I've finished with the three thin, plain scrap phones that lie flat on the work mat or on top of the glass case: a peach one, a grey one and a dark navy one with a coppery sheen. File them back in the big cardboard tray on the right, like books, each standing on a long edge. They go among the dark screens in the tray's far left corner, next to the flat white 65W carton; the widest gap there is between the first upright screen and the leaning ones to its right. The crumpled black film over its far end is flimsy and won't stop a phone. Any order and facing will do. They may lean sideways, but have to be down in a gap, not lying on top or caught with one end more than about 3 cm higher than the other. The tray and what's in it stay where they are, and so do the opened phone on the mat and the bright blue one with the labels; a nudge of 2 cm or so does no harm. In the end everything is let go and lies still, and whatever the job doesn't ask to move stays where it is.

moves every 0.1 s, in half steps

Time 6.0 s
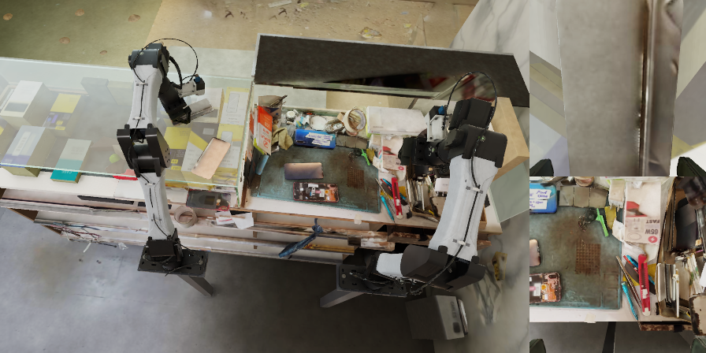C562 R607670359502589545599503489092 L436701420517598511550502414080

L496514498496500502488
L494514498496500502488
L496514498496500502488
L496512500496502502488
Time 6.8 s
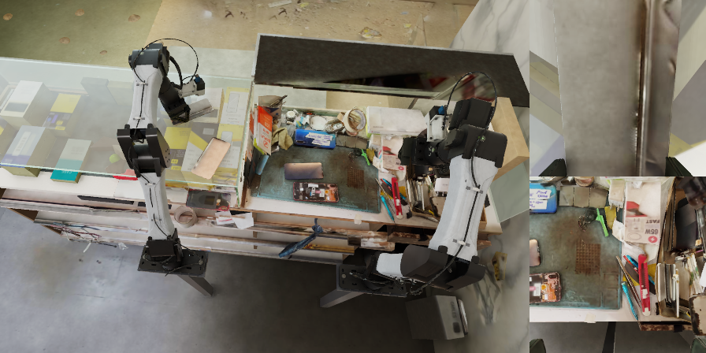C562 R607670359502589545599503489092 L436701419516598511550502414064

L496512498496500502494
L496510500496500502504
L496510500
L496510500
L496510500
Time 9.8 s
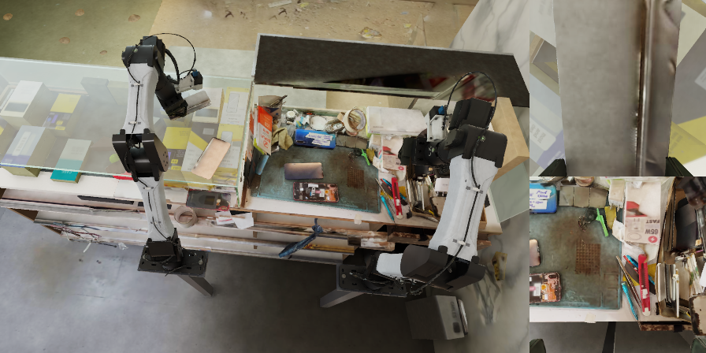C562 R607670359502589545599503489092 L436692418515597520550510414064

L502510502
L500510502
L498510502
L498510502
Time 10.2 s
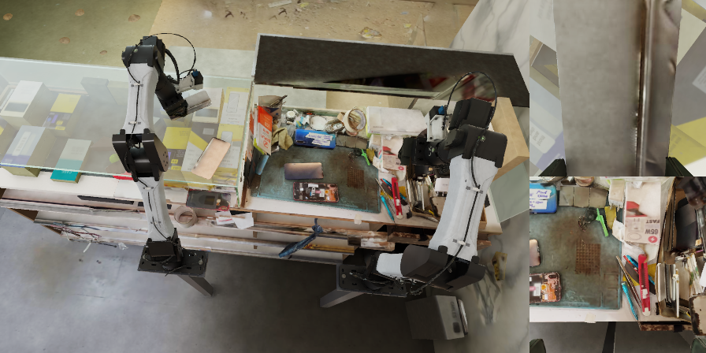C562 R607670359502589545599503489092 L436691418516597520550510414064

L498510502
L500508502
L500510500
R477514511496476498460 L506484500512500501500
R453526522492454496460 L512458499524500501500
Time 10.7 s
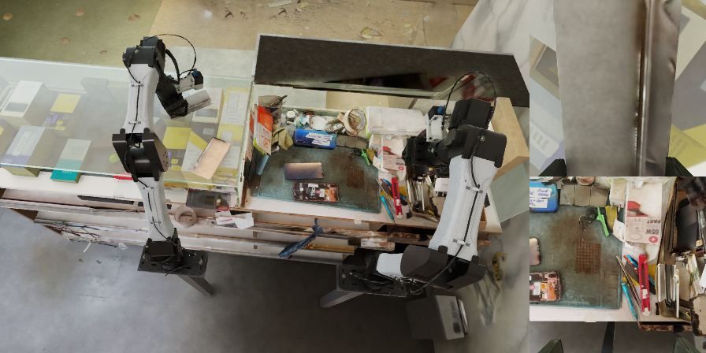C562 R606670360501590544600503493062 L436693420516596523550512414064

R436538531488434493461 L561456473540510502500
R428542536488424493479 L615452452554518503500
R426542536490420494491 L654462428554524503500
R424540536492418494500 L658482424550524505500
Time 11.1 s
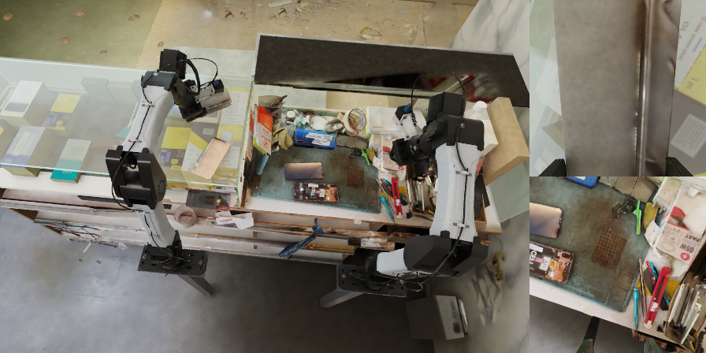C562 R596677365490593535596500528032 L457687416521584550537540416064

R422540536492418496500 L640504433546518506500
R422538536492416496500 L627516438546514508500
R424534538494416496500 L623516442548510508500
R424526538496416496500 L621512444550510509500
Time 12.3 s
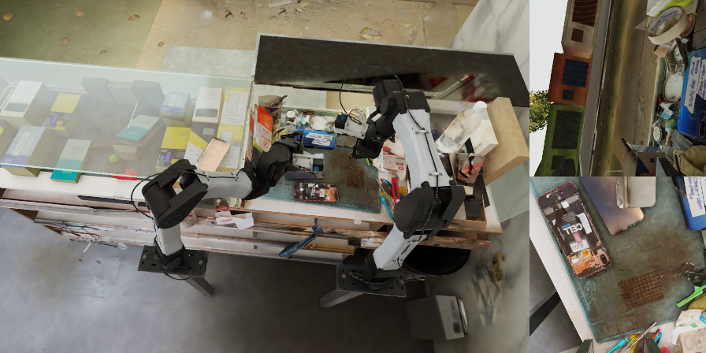C562 R574691376479597508546503589032 L535696389554521582509595470052

R500500500500500500500 L500500500500500500504
L494452510507496482504
L506468500509496486504
L500500498500496498504
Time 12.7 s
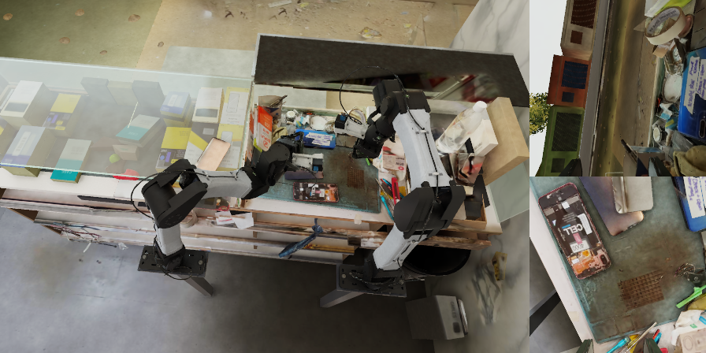C562 R574691376478597508546503589032 L534693391555518582512595471043

L498498498500496498504
L498500500500496498504
L498500500500496498504
L498500500500496498504
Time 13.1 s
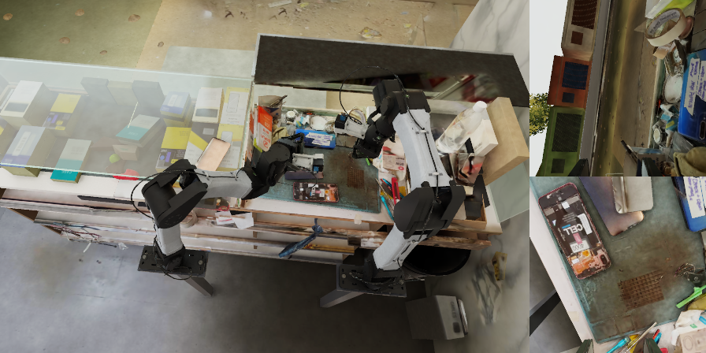C562 R574691376478597508546503589032 L535693390555517582512595472034

L498500500500496498504
L496502502500496500504
L496504502498498500504
L496504502498498500504
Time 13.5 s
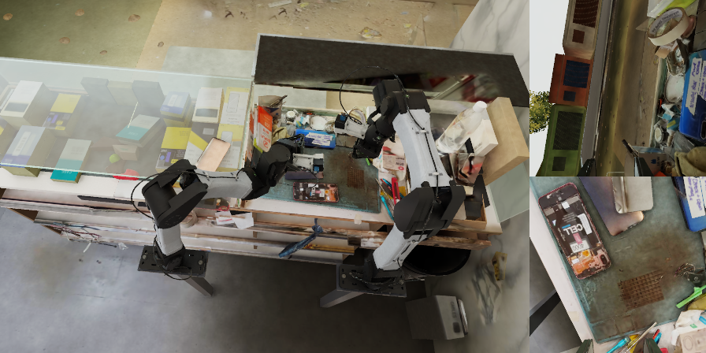C562 R574691376478597508546503589032 L534693390554517582513595472025

L498504500498498500504
L498504500498500500504
L498504500500500502504
L500504500500500502504
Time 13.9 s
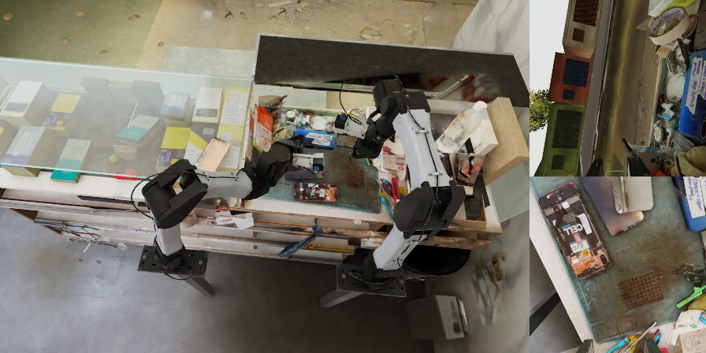C562 R574691376478597508546503589032 L534693391554517583514595472016

L500504500500500502504
L500504500500500502504
L500504500500500502504
L500504500500500502504
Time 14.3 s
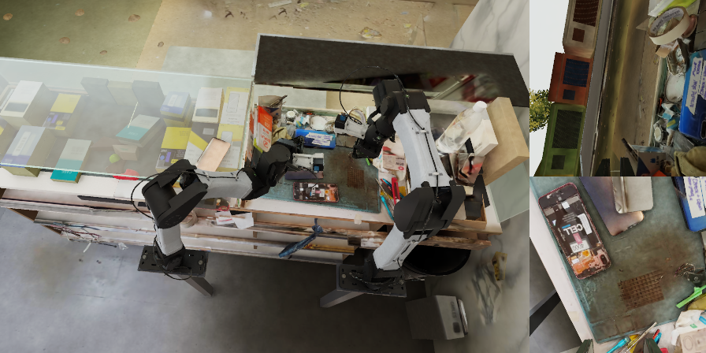C562 R574691376478597508546503589032 L534693391554517583514595472007

L500504500500500502504
L500504500500500502504
L500502500500500502504
L500502500500500500504
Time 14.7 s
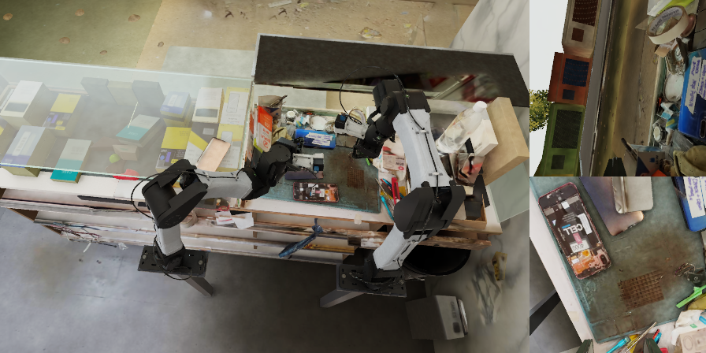C562 R574691376478597508546503589032 L534693391554517583514595472000

L500500500500500500504
hold
L495504476483504483540
L493506450464508468540
R475522517500498498540 L488506427448510451540
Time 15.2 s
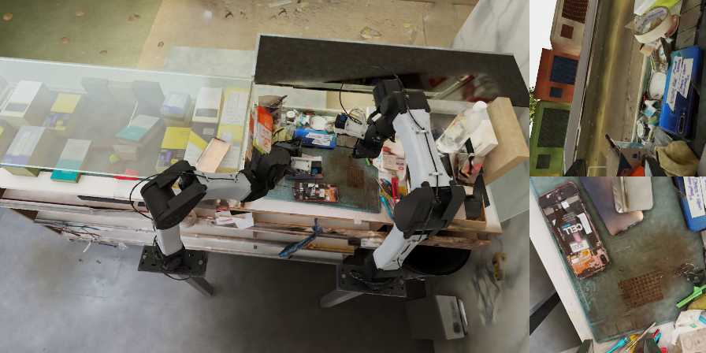C562 R573691376479597508546503589043 L533698387554524580517591462044

R450544536498494498540 L490482417445510437540
R429566548496494496536 L492472416441510431540
R427578552494496496518 L490480413437512433521
R429574554496498496508 L490488413435512435506
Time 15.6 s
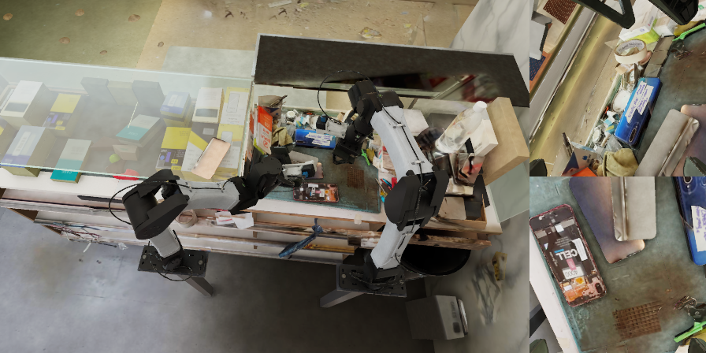C562 R563700382480598506541503591089 L531697377563527573536572442089

R431568555498498496500 L490490411435512435500
R431562559500498496500 L490492411433512435500
R429556564502496496500 L490490413433514435500
R427554566504496496500 L490486413433514435500
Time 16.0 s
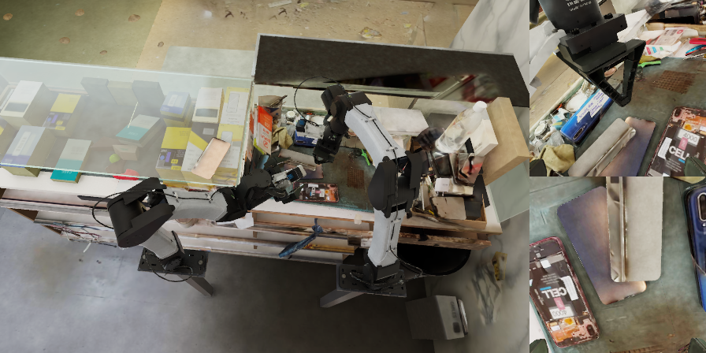C562 R552712389483598501537506593089 L529699364574528561550538422089

R424556568506496496500 L490488411433514435500
R449536550 L495488436450510453500
R476514533 L496490464467506472500
R495494524508504502500 L497484484485504483500
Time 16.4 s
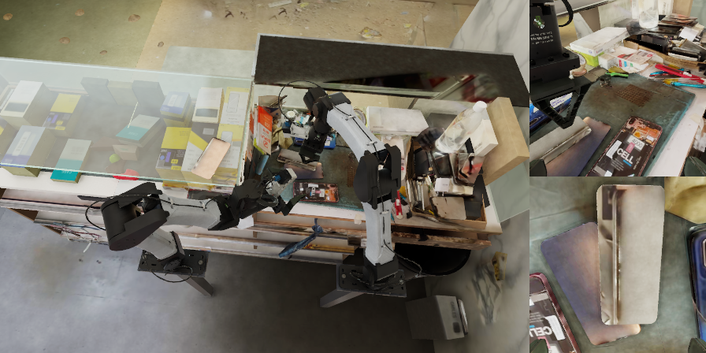C562 R542721395485599499534506594089 L528700354582524552553504415089

R497488524508502502500 L497482488493504488500
R497490520508502502500 L497480488497504490500
R497492520506502502500 L497482490498504492500
R499498514 L498484492500504494500
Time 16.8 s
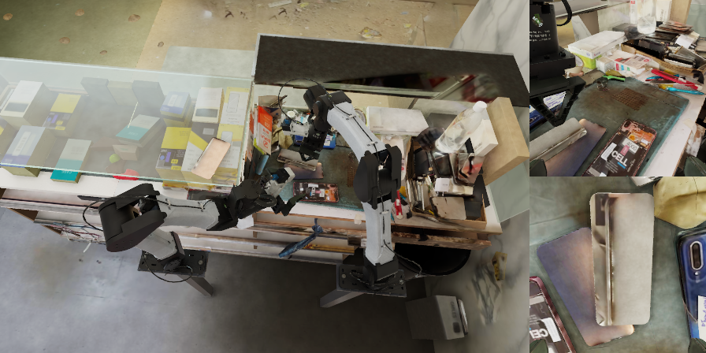C562 R542719397484599502535503594089 L528698354583522551552500415089

R499500510 L500492494
R500504502
R500504500
hold
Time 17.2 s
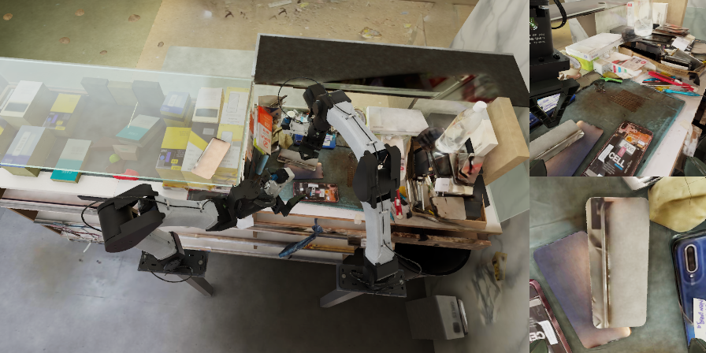C562 R542719398484599503535503594089 L528697353584521550551499414089

hold
hold
hold
hold
R490528501496500500490
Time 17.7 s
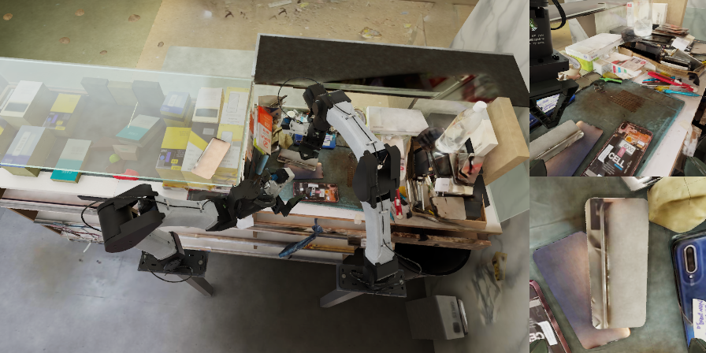C562 R541719398484599503535503594087 L528697353584521550551499414089

R480556505490500499490
R478566505488500499495
R476566505488498501500
R472552505492498504500
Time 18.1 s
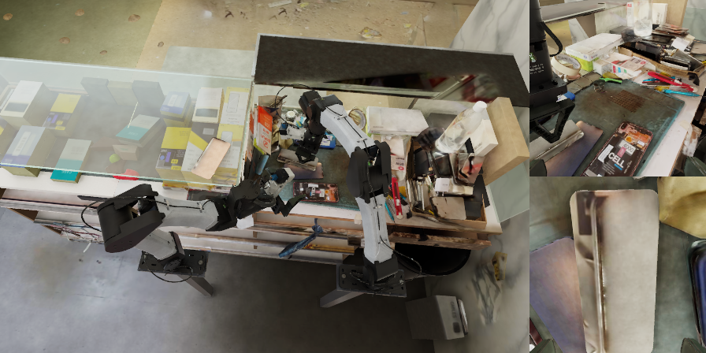C562 R541730399487599496536509593080 L528697353584521550551499414089

R468542506496498506500
R472532503496498506500
R478528499498498506500
R482522499500498506500
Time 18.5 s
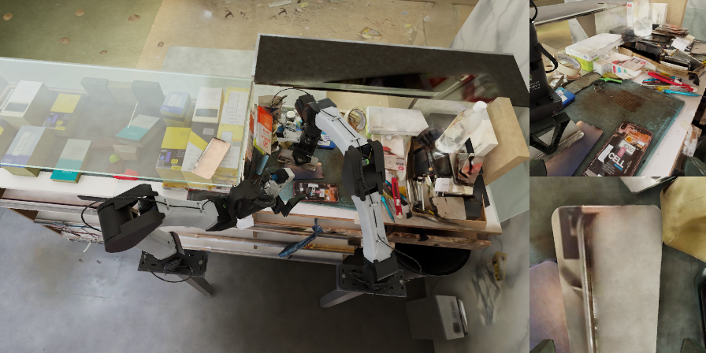C562 R538736401486599495536510593080 L528697353584521550551499414089

R484522493498498506500
R489522485494498504500
R491528482492498502500
R493532480492498502500
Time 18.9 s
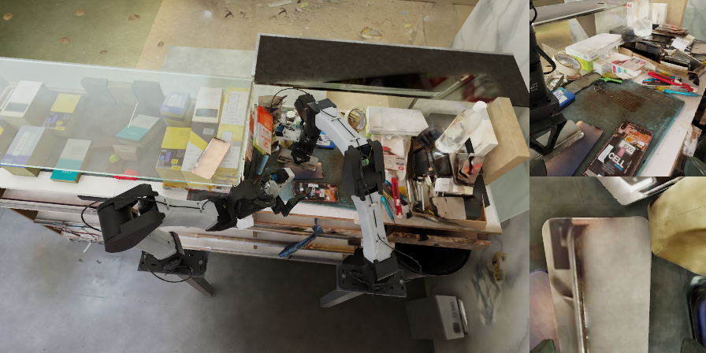C562 R538737402485599497536508593080 L528697353584521550551499414089

R493536480492498502500
R493536478492498502500
R493532480492498502500
R493526480492498502500
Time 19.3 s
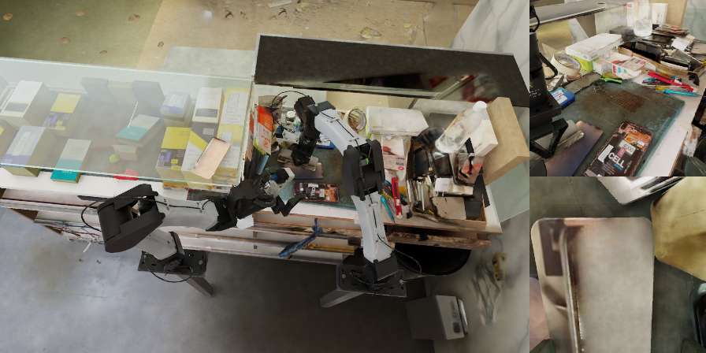C562 R538739402485599497536508593080 L528697353584521550551499414089

R493524480492498502500
R493524480492498502500
R493524480492498502500
R493524480492498502500
R493524480492498502500
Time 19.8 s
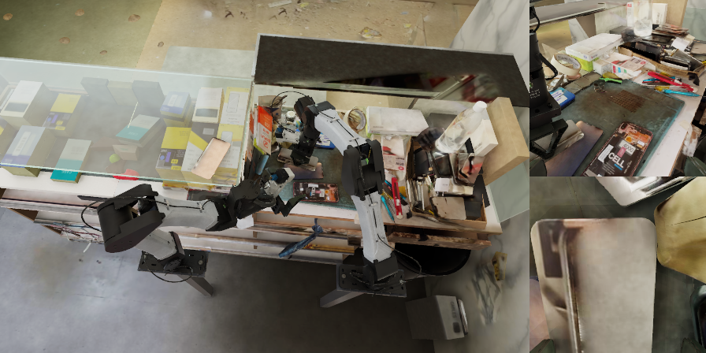C562 R537740402484599497536509593080 L528697353584521550551499414089

R495522480492498502500
R497520480492498500500
R497520480492498500500
R497520482492498500500
R497520482492498500500
R497520482492498500500
R497520482492498500500
R497520482492498500500
R497520482492498500500
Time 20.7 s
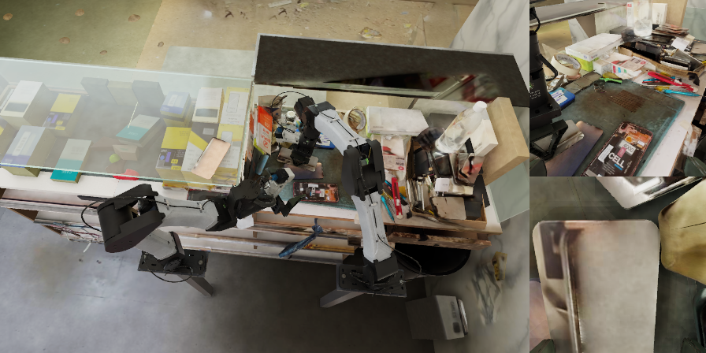C562 R537740402483599497536509593080 L528697353584521550551500414089

R497520482494498500500
R499520482494498498500
R499520482492498498500
R499520482492498498500
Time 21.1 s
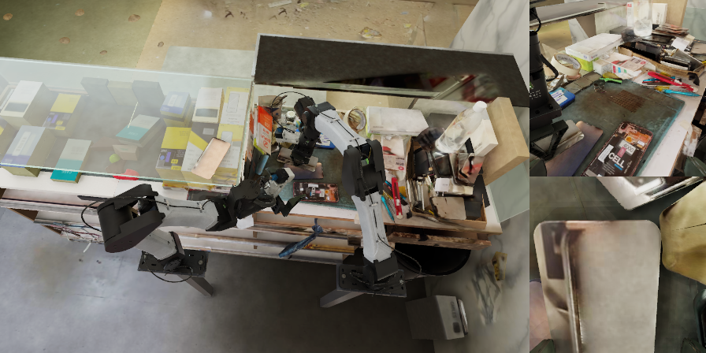C562 R537740402483598497536509593080 L528697353584521550551500414089

R499520484492498498500
R501504488492498498500
R500490494492498498500
R498488492
R494484496
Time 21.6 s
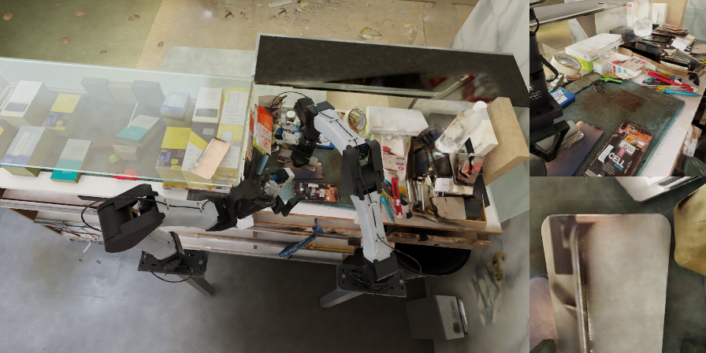C562 R537740400484598493536512593080 L528697353584521550551500414089

R494486496
R496486496
R496486494
R496486494
R496486494
R496486494
R496486496
R496486496
R496486498
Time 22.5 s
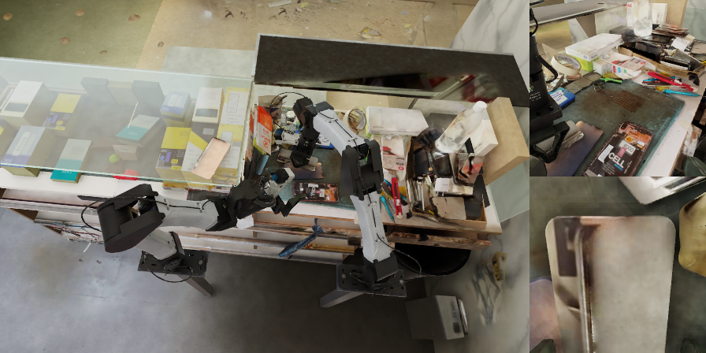C562 R537740400485599493535512593080 L528697353584521550551500414089

R498486500
R500488502
R502488504
R502488504
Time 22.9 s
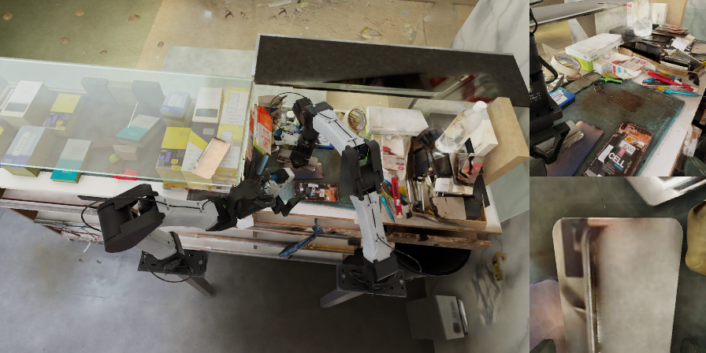C562 R536740399485598492535513593080 L528697353584521550551500414089

R502488504
R502488504
R502490504
R502494504
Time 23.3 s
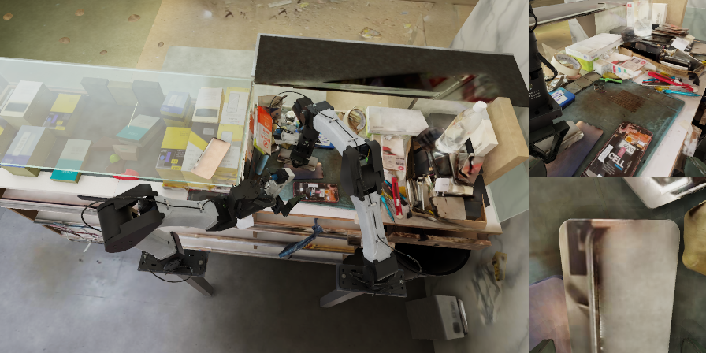C562 R536739399484598493535512593080 L528697353584521550551500414089

R502498504
R504502502
R504502504
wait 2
R500506502
R500512500
R500516498
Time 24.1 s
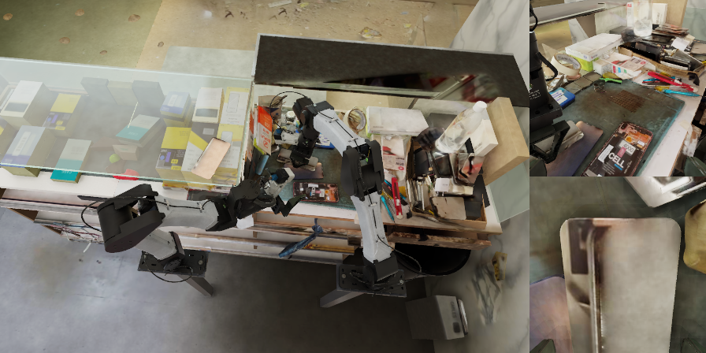C562 R536739399484598493535512593080 L528697353584521550551500414089

R502520500
R500518504
R500520502
R500518502
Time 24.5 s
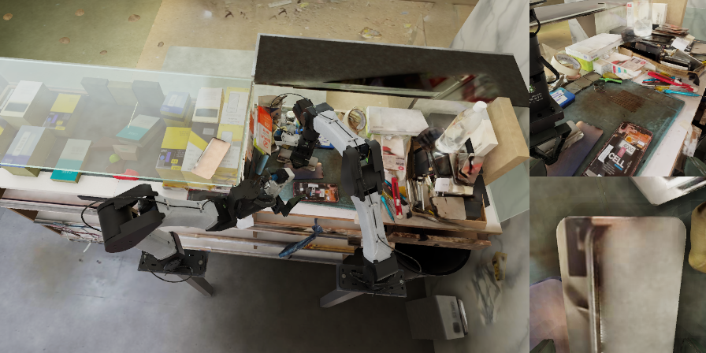C562 R536740399484598493535512593080 L528697353584521550551500414089

R502518500
R502518500
R502518500
R500518500
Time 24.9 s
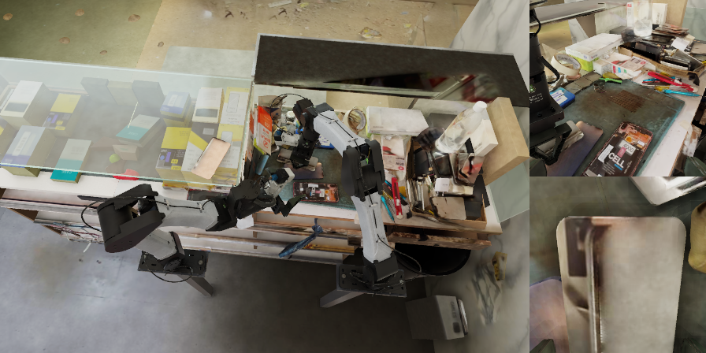C562 R536740399484598493535512593080 L528697353584521550551500414089

R500518500
R502518500
R502518498
R502516498
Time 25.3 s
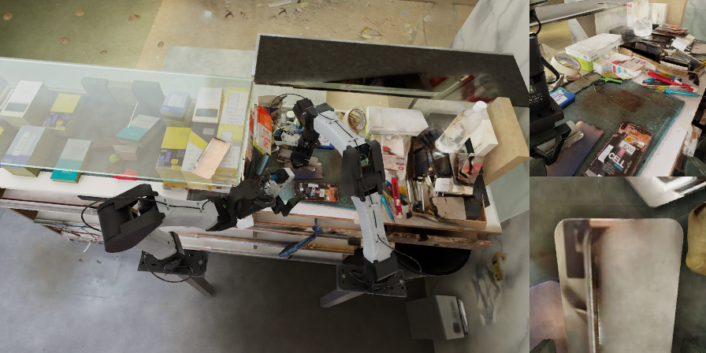C562 R536740399483598494535512593080 L528697353584521550551500414089

R502516498
R502516498
R502516498
R502516498
R502514498
R502516496
R502514496
R502514496
R502514496
R502514496
R502514496498500498494
R502514496498500498494
R502514494496500498488
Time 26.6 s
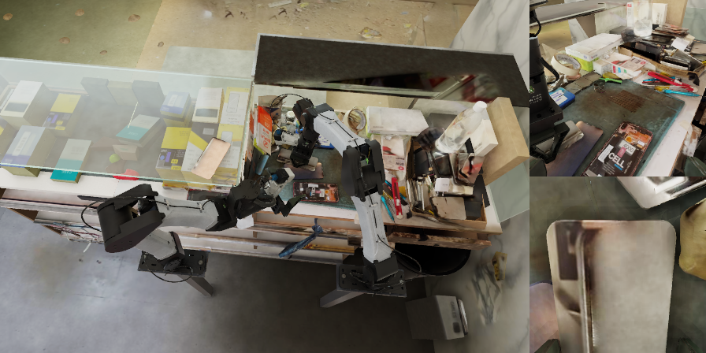C562 R536740400484599496535510593074 L528697353584521550551500414089

R502514492494500500488
R504512494496500500488
R504512496496500498488
R504514494496500498488
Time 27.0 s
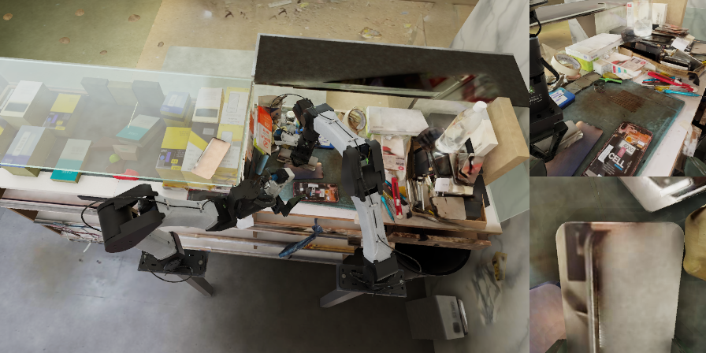C562 R536740399483598495535511593063 L528697353584521550551500414089

R502512496496500498494
R504512494496500498494
R502512496496500498494
R502512494496500498504
R502512496
R504512496
R504512496
R502512496
R502512496
R502512496
R502512496
R502512496
R502512496
R502512496
R502512496
R504488496
R504462496
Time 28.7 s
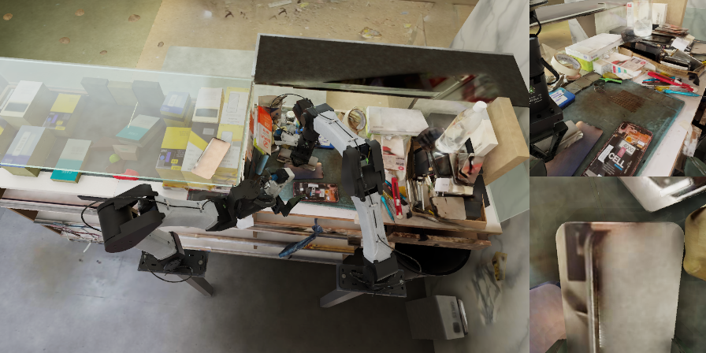C562 R536740399483598495535511593063 L528697353584521550551500414089

R502440500
R498416504
R501402514512514503500
R507390522520530505500
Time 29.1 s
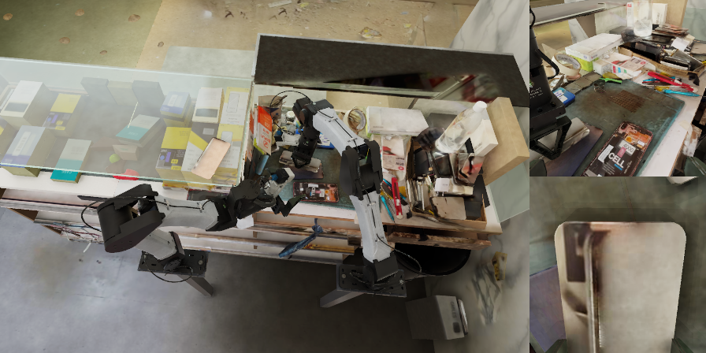C562 R538738396487598486537518591063 L528697353584521550551500414089

R519392515520550505500
R532386510522566505500
R540382508526578505500
R542386508526582503500
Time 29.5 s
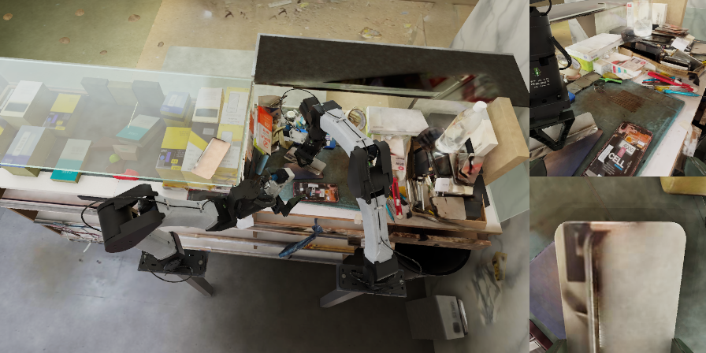C562 R543734394486599493563514576063 L528697353584521550551500414089

R542392504522584503500
R542398504522584503500
R544402504522586503500
R546400504524586503500
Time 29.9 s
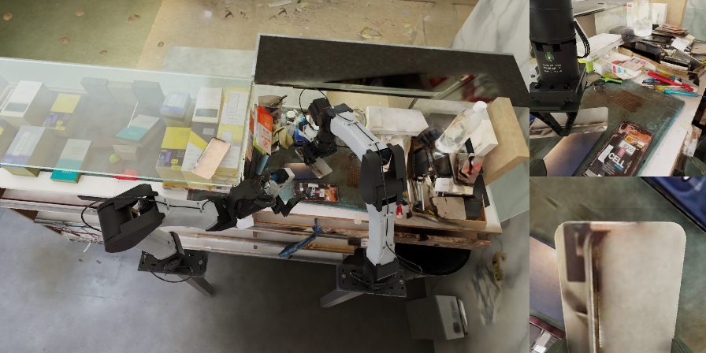C562 R549730391488599499586511550063 L528697353584521550551500414089

R548398506524586503500
R548400506524586501500
R548402506526588501500
R548404504526588501500
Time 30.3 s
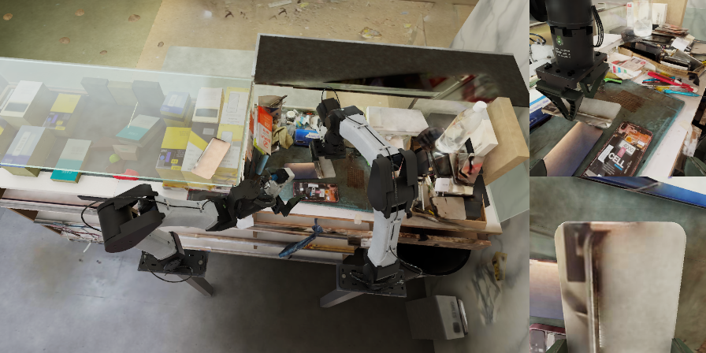C562 R557725388493600506600506507063 L528697353584521550551500414089

R550404505526588501500
R552404505526586501500
R552406503526586499500 L529524525511494489500
R554406499524586499500 L556548549521488477500
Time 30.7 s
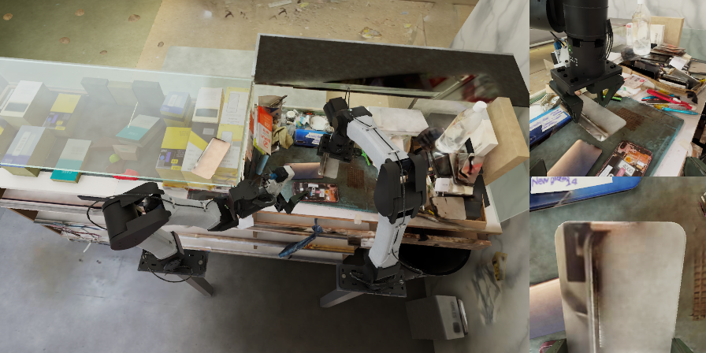C562 R564721387500599511594504467063 L531694355586508551552499414089

R554408495524588499500 L573594564519486489500
R556408495524588497500 L576602572516484499500
R556408493524588497500 L578550572512488497500
R556408495526588497500 L579522570508490500500
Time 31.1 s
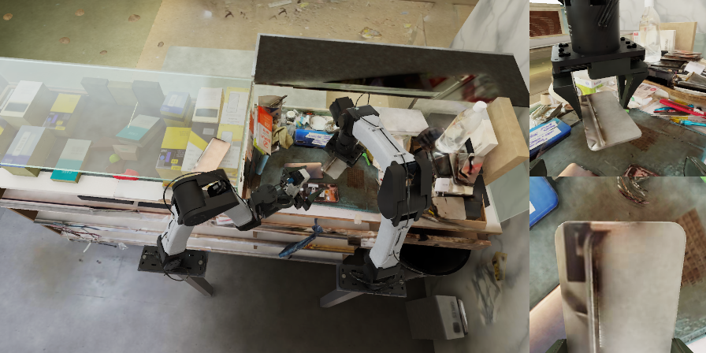C562 R571718383508599509573500432063 L546706363584499555555503416089

R542412504528564497500 L545508552504492502500
R527414511528540497500 L516510537502492502500
R515418513528520499500 L497522524500494506500
R511420515526510499500 L497528522498494506500
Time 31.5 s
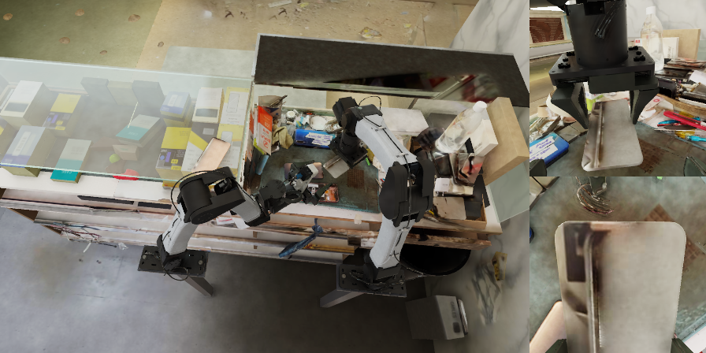C562 R573717382512599508558500419063 L550704366583496555555503417089

R511420513526506499500 L497526522498494506500
R511420513524506499500 L497526522498494506500
R509426514524504501500 L495518518500494506500
R507446512518502501500 L497510510
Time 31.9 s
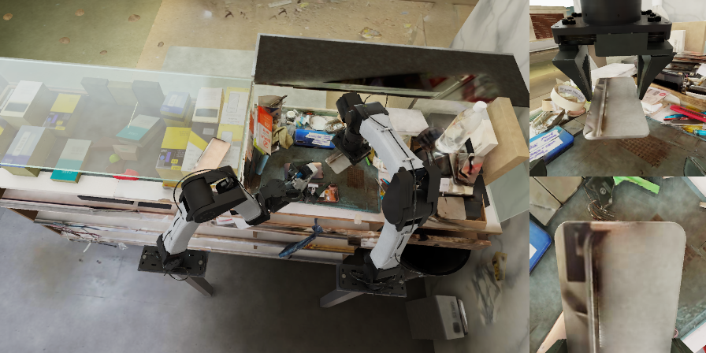C562 R574710383513598516556507417063 L550707368582499557557504418089

R504472506510500501500 L500504504
R500492502
hold
hold
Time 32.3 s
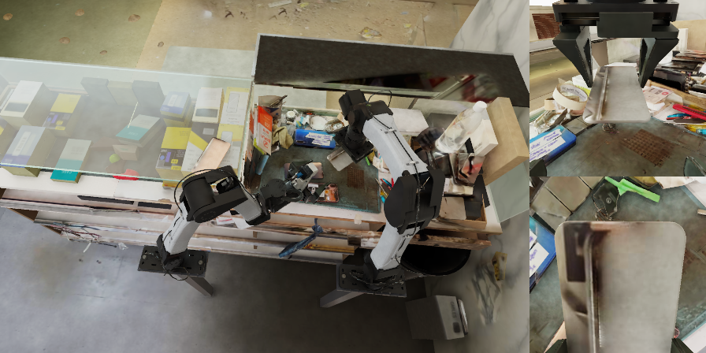C562 R575707384513597519556509417063 L550707368582499558558505418089

hold
L521500517500502496493
L544502534502502494493
L554504543502502494500
L554504537
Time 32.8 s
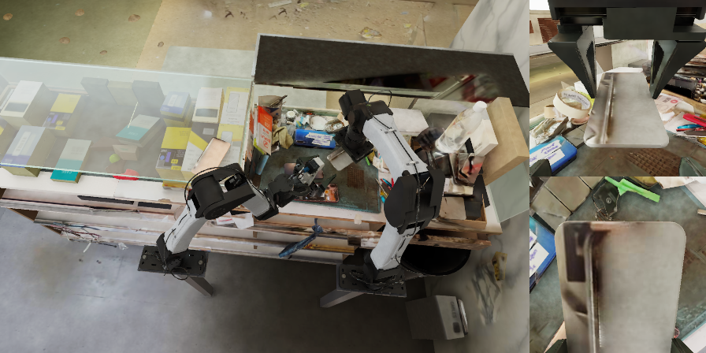C562 R575707384513597519556509417063 L556708375580497559559504420083

L549498526502504498500
L547492522502506496500
L530494510502506498500
L514498501
